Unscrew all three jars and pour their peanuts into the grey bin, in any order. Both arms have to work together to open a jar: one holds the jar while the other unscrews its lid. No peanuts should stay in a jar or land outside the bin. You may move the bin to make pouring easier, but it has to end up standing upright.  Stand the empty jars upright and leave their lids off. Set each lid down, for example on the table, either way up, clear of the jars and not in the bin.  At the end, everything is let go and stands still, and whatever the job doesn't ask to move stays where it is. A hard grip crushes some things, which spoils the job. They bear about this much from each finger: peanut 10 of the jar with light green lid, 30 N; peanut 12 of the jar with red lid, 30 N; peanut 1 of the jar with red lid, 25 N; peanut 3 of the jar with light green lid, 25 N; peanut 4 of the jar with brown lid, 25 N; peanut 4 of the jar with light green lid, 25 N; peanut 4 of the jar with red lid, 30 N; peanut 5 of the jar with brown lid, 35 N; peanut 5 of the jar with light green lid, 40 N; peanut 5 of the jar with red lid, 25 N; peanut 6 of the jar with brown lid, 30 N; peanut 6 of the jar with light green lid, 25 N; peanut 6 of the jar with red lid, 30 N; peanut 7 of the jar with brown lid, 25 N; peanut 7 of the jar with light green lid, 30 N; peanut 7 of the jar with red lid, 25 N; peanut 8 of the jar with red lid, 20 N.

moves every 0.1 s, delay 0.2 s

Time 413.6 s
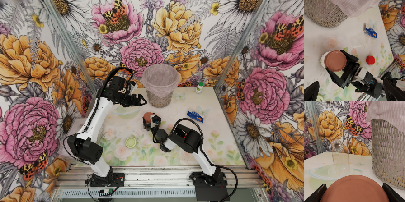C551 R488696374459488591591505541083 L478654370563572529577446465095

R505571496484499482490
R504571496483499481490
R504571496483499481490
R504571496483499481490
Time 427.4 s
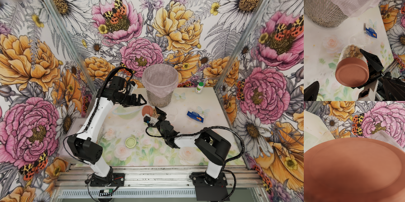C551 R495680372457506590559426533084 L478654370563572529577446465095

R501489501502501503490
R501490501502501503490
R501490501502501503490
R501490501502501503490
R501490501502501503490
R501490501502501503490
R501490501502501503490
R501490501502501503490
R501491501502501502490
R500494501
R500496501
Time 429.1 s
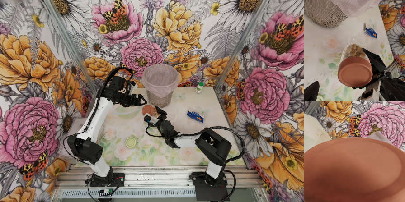C551 R496678372458504591561427531084 L479654370563572529577446465095

R499498501 L521522500500497500500
R499498501 L519520499501496500500
R499498501 L514515497503495499500
R499498501 L510510494505495499500
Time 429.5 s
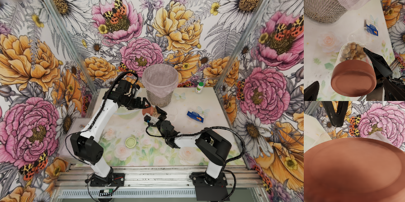C551 R496678372458504591561427531084 L486664368562574525577446467095

L505502493506495498500
L503498494506496498500
L501494498505497498500
L500494500504498499500
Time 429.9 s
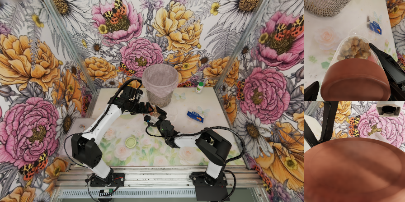C551 R496677372458503591561427530084 L488669365561574527578446469095

L500493501504498499471
L500494499503499499471
L498495499503498500484
L497496500503498500484
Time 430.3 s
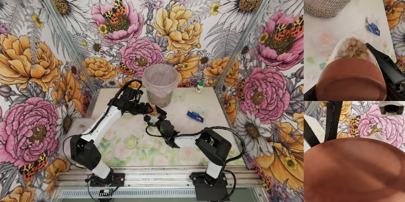C551 R496677372458503591561427530084 L489669365562573528578446469082

L497496500503498500484
L497496500503498500490
L496495499499494498490
L495493498495490497490
L495493499482476491490
R501502500 L496494499471465485490
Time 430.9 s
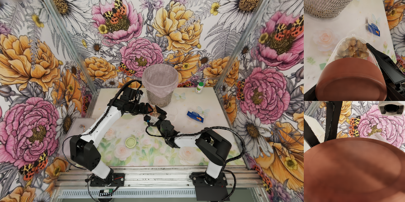C551 R495677372458503591561427531084 L489669365562573529578445471082

R502502500 L497494499463455481490
R502502500 L497494499458451479490
R502503500 L497495499456448478490
R502503500 L497496499455447477490
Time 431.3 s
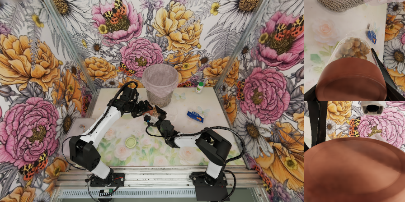C551 R495676372457503590561427531084 L489668365563573529572432515082

R502503500 L495495498464457482490
R502503500 L494494497473468487490
R502504500 L491493496480476491490
R502504500 L488490494484481493490
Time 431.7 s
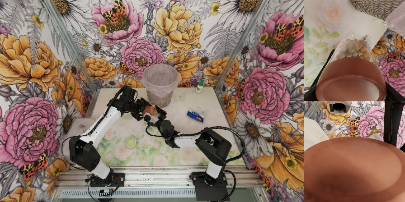C551 R495676372457502590562428531084 L489667365563572529543437564082

R502504500 L484486492488485495490
R501505500 L481483490490488497490
R501504500 L479481490493492499490
R500503500 L477480489495494500490
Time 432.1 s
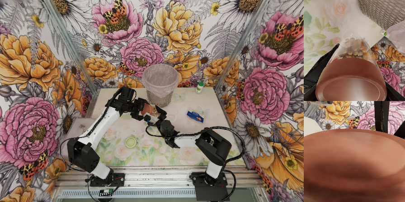C551 R496676372458502591562427530084 L487664364563572529528443577082

R500504499 L478480488497497500490
R499504499 L482479485
R499504499 L489482486
R498504499 L495488489
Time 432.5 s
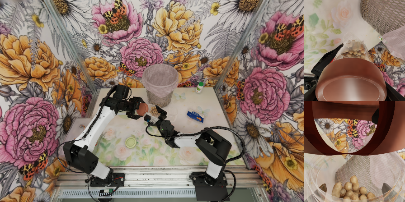C551 R496676372459502591562427529084 L480660364561573531524446581082

R498504499 L498492492
R498504499 L499494494
R498504499 L499494494
R498504499 L499494494
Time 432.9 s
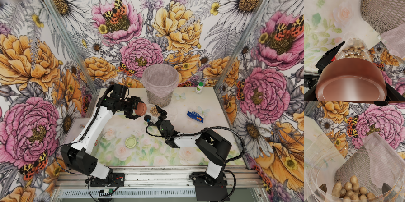C551 R496676372460502591562427529084 L479659362561573531523446581082

R498504499 L499494494
R498504499 L499494494
R498504499 L500494495
R499504499 L500494496
R499503499 L500495498
R499503499 L500497500
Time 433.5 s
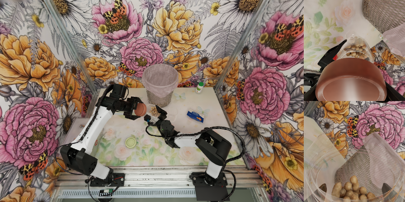C551 R496676372459502591562427529084 L479658361562573529525447581082

R499503499 L500497501
R499503499 L499497501
R499503499 L500497501
R500503499 L499497501
R500502499 L500498501
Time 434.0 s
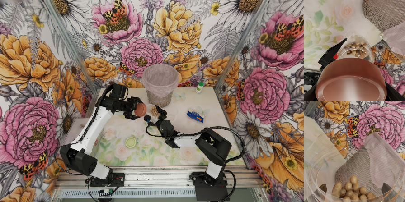C551 R496676372459503591562427530084 L479658361562573529525447581082

R500502499 L500498501
L500497501
L500497501
L500498501
L500498501
L500498501
L500498501
L500498501
L500498502
L500499502
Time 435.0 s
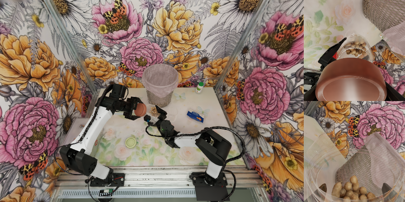C551 R496677372459503591561427530084 L479657360562573529525447581082

L500499502
L500499502
R507498502501499500490 L492500502500499502490
R514494505 L484501502499498505490
R525485509504499501490 L472508504497497509490
R533473511506499503490 L465516505496497512490
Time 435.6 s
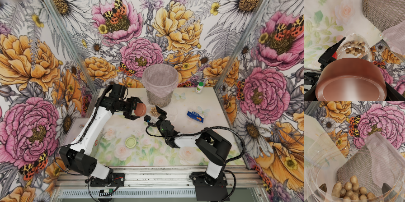C551 R497679372458505590560426532084 L478657361561573529525447581082

R533462509509498504490 L463530506493497515490
R530456507511497504490 L464540508490498516490
R522452503513494504490 L470548510489499517490
R517450500513492503490 L474551510488500517490
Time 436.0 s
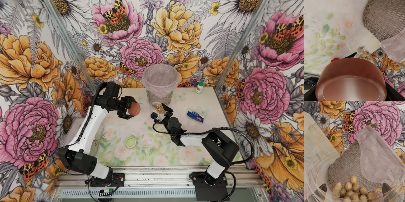C551 R509672377459500591561425527084 L467660362553579530526451583082

R511447498514491503490 L481552509489501516490
R506445496514490503490 L485555509488502516490
R501445498514490503490 L490558508488502516490
R498443501514490503490 L493561507487503516490
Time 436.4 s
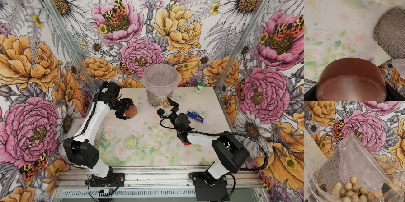C551 R515659378454489588561424523084 L462671366542588523533461586082

R498440507514491503490 L497562506488503516490
R499440511514492502490 L502560506489503515490
R499444516513493501490 L505559505489503515490
R499449521511494501490 L506559504490503516490
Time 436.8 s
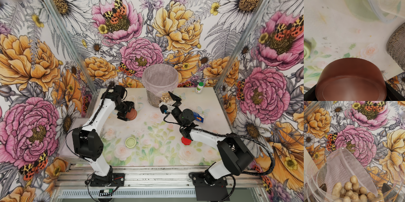C551 R515645380448478582561423518084 L462686369531594513539474588082

R498459528509494499490 L506558503490502516490
R497471534506494498490 L507557501491502517490
R497481539504495496490 L508555500492502518490
R497485540503495496490 L508554499492502520490
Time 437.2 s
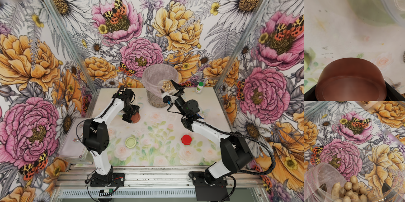C551 R517627387444465575562422510084 L466701371520598505547486587082

R498484541504495496490 L506547498494501518490
R499483541504495497490 L502541499496500517490
R501484542504495497490 L496536499498499513490
R502486543504496497490 L493535499498498510490
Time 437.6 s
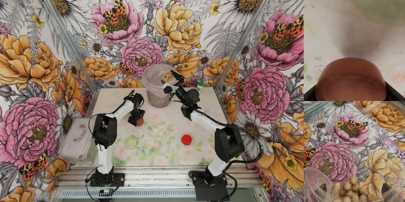C551 R517620399440462570559420507084 L471714370507600500552497585082

R503489544504496496490 L492535497498498508490
R504492546503496496490 L492536493496498507490
R506496547503496496490 L492531492495498507490
R507500548503496496490 L493525492495498506490
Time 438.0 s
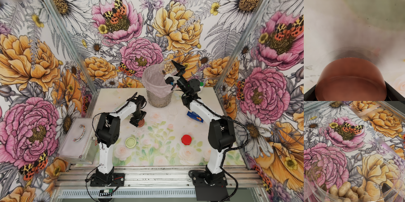C551 R519613412436457564557418501084 L471719372504600502552496585082

R509504548502496496490 L493520491495498506514
R510507548502496496490 L492519490495498506514
R511511544501497496490 L492519489494498507511
R512514540500498497490 L491519488494498507500
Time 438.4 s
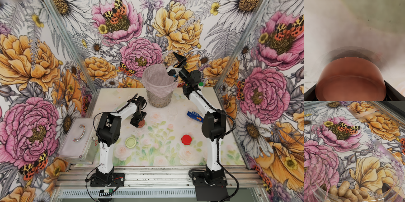C551 R523608425432453557554416494084 L471720373504600503552495585094

R510517533497499498490 L491512488494498507500
R508518528495500499490 L492506488494498507500
R505517521509511488490 L492494488494498506500
R502515517525523477490 L492483489494498506500
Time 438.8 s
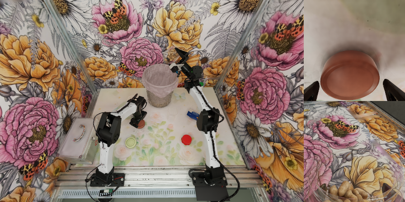C551 R527608433430451552551415488084 L471720373504600503552495585095

R502514515538533467490 L493477490495499506500
R503513514545539463490 L492474489495499506500
R503514514549541461490 L491479487495499506500
R503514514551542460490 L491482486495499506500
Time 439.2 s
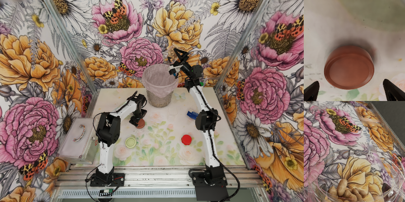C551 R527609433429452551522416450084 L471714374504600502552496585095

R498511502541526468490 L491489487496499506500
R493508491530511476490 L492495488496499506500
R493507491516502485490 L492498489497499505500
R493504487512497489490 L493499491497499505500
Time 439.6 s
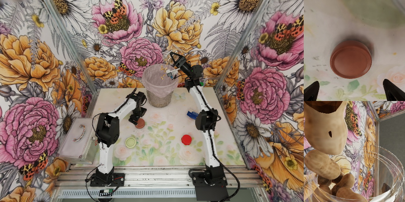C551 R525609432426453548480447417084 L471710373503600501552498585095

R494502485509495491490 L493499491497499505500
R495501485507494492490 L493500491497499505500
R497500488505495493490 L493500492498499505500
R499499490503496494490 L493500492498499505500
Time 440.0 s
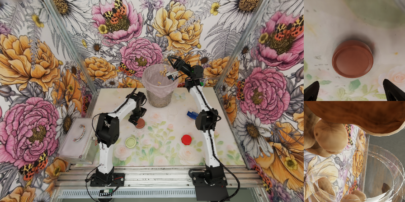C551 R522610426418456536481461410084 L471710372503600500552499585095

R501498492503497496490 L494500492498499505500
R502496493503498497490 L494500492498499505500
R502495493502498497490 L494500492498499505500
R502494494501499497490 L494500492498499505500
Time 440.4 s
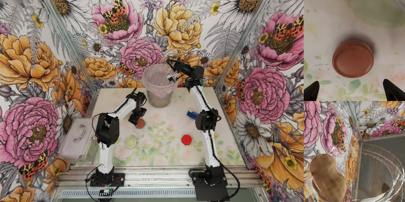C551 R520611422413460528485467407084 L471710372503600500552498585095

R502494494501499498490 L494500492498499505500
R503492496 L494500493497499504500
R504491499 L495500494498499503500
R504490501 L496501496
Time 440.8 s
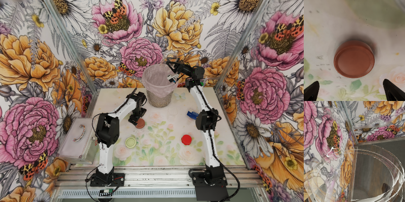C551 R519612419410463523488471405084 L470709371500600500552500585095

R505489502498503501490 L497501498
R505488502498503502490 L498501498
R505488502498503502490 L498502498
R505488503498503502490 L498502497
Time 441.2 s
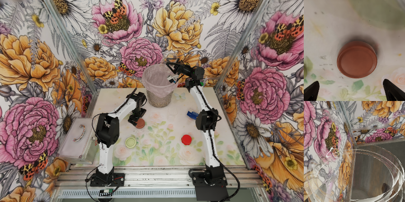C551 R519613419410464522488472405084 L469709371499600499552501586095

R505488503498503502490 L498501497
R505488503498503502490 L499502497
R505490505497503502490 L499502497
R505492506496504502490 L499502497
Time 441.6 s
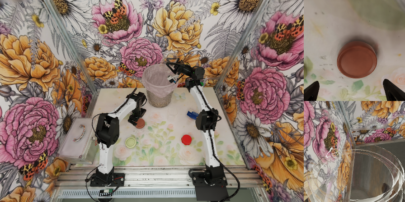C551 R519612418409463521489473404084 L469709371499600500552501586095

R505492507496504502490 L499502497
R505494508495504502490 L499502497
R505494508495504502490 L499502498
R505495508495504502490 L499502498
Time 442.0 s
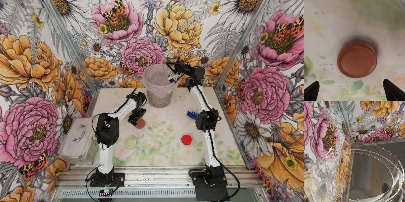C551 R519611417409463521489474404084 L469709371499600499551501586095

R505494508495504502490 L499502498
R505495508495504502490 L499502498
R505495508495504502490 L499502498
R505494508495504502490 L499502498
R505494508495504502490 L499502498
R505494508495504502490 L499502498
R505494508495504502490 L499502498
R505494508495504502490 L499502499
R505494508495504502490
R504493506496503503490
R503492503498503502490
R503491501499502502490
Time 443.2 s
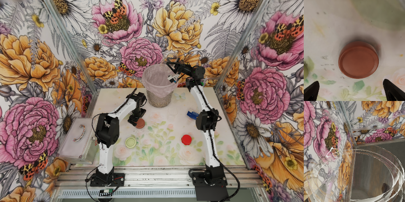C551 R520612419410464523488471405084 L469709370499600499551502586095

R502492501500502502490
R502491500500502502490
R502491500500502502490
R502491500500502502490
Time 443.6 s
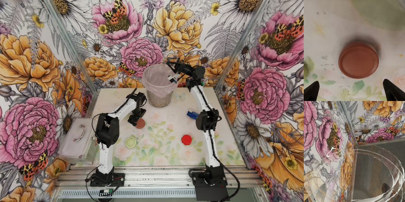C551 R520612419410464523487470405084 L469709370499600499551502586095

R502491500500502502490
R502491500480493507490
R502491500459485512490
R500491496459485515490
R496494494466488515490
R493493485475492517490
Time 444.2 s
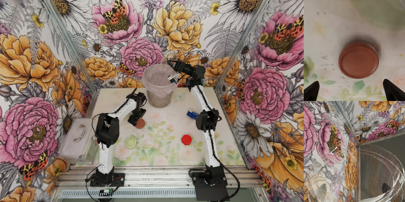C551 R520611420410464524498447415084 L469709370499600499551502586095

R491487476481494520490
R488485468483495522490
R488482464485496524490
R492484464486497525490
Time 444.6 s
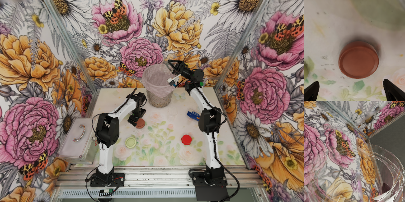C551 R518615417414460531511426434084 L469709370499600499551502586095

R497488466486498525490
R500494468485499525490
R500498469484499525490
R499501469484499526490
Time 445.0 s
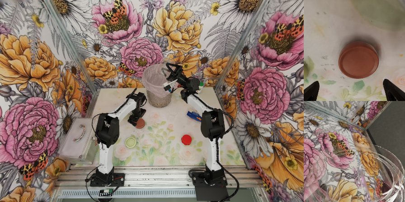C551 R514616407422449537528419448084 L469709370499600499551502586095

R499503469484499526490
R500507470484500525490
R502510471484500525490
R503514473483500525490
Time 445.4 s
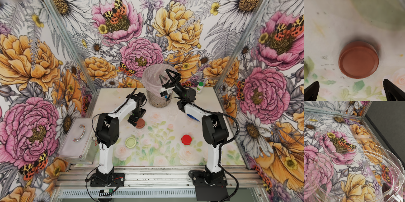C551 R512621398434443549545418465084 L469709370499600499551502586095

R503517473483500525490
R502521474483500524490
R502522475483500524490
R502523475483500524490
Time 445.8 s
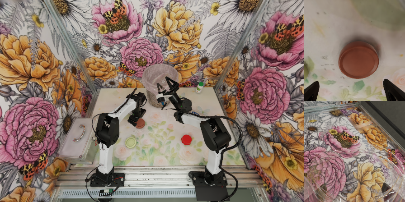C551 R510631391446444563559422481084 L469709370499600499551502586095

R502524475483500524490
R502525475483501523490
R502525476483501523490
R502526477484501523490
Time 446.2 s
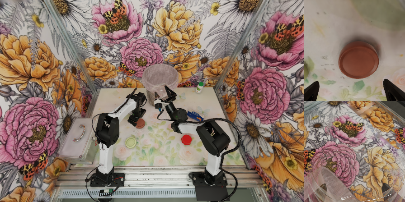C551 R508644384457451576572430496084 L469709370499600499551502586095

R502526478484501523490
R501527478485501523490
R500529479485500523490
R498531480486500523490
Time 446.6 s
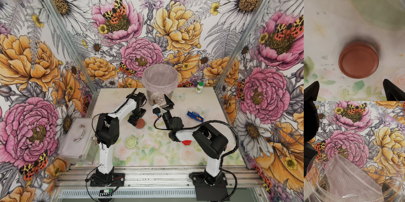C551 R506656379468463587582442506084 L469709370499600499551502586095

R497535481486500522490
R495540483486500520490
R494548485485500519490
R493553486485500517490
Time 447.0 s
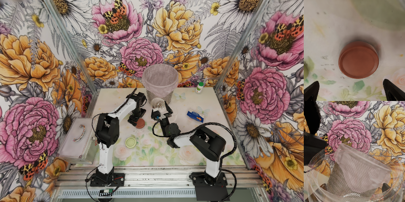C551 R506664373478472593591459510083 L469709370499600499551502586095

R493555486485500516490
R493555487486500515490
R493555487486499514490
R494558488486499512490
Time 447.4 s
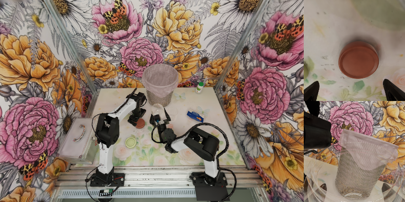C551 R505677369485483597596474511083 L469709370499600499551502586095

R494560488486499511490
R495561489486498510490
R495559490486498509490
R496547492490497507490
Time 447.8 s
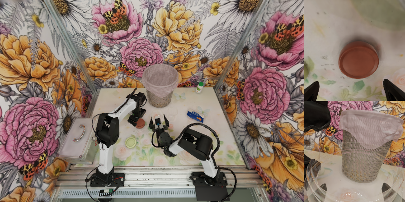C551 R504691366489494599599487510083 L469709370499600499551502586095

R496542493492497506490
R496540493493497505490
R495535493494497503490
R495533493496496502490
